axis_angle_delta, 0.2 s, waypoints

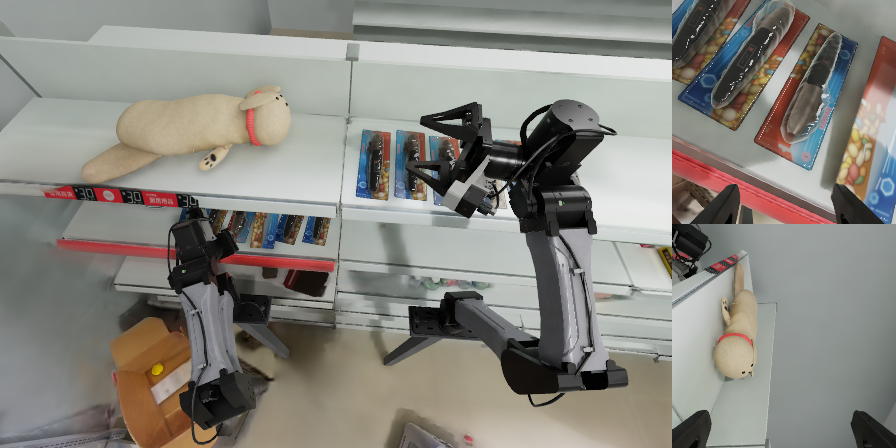R 160 -112 500, 16 99 1, 4 -1 100, 91. L 172 352 89, 71 13 -70, 38 -90 21, 59. Camera -195 4 842, 51 3 -86, 7 -100 1

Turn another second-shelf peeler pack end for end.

right position: 0.0 0.0 0.0; gripper: 9.2
left position: 1.6 2.0 -0.2; rotation: 0.00 -0.84 -0.54 5.2; gripper: 5.7
